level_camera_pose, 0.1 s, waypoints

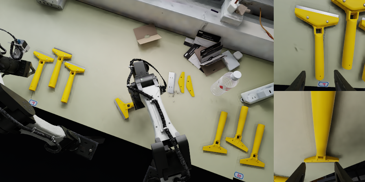R -2 865 155, -19 98 -7, 34 0 -94, 49. L -489 837 289, 9 98 16, 98 -5 -21, 50. Camera 932, 0 97 22, 100 0 0
R500716289481598493534500406049 L378709322509598516598495479050

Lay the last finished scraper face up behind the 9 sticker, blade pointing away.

R500716288483598492533498406050
